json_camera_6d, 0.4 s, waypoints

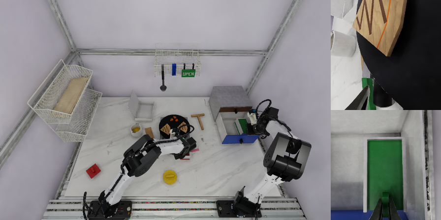R 503 124 961, -2 21 98, 100 -2 2, 9. L -15 210 955, -51 -3 86, 78 40 48, 42. Camera 890, 1 -65 -76
{"right": {"position": [0.503, 0.124, 0.961], "rotation": [-0.022, -0.978, 0.209, 1.000, -0.018, 0.022], "gripper": 0.009}, "left": {"position": [-0.015, 0.210, 0.955], "rotation": [0.363, -0.914, 0.180, 0.779, 0.403, 0.479], "gripper": 0.042}}

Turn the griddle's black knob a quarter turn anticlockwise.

{"right": {"position": [0.502, 0.126, 0.962], "rotation": [-0.025, -0.974, 0.223, 0.999, -0.020, 0.026], "gripper": 0.004}, "left": {"position": [-0.014, 0.210, 0.955], "rotation": [0.363, -0.914, 0.180, 0.779, 0.403, 0.479], "gripper": 0.040}}
